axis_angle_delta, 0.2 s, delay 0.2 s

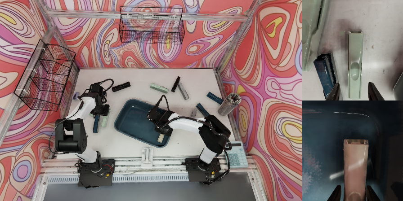R 200 -87 27, 17 -7 -98, -40 -91 -1, 33. L 304 294 72, 15 -2 -99, -10 -99 0, 40. Camera -156 26 980, 52 -3 -85, -2 -100 3

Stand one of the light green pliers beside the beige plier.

right position: -0.1 0.0 0.1; rotation: -0.70 0.72 0.00 1.4; gripper: 3.2
left position: -0.3 -0.2 -3.9; rotation: 0.01 -0.01 -1.00 1.1; gripper: 4.0
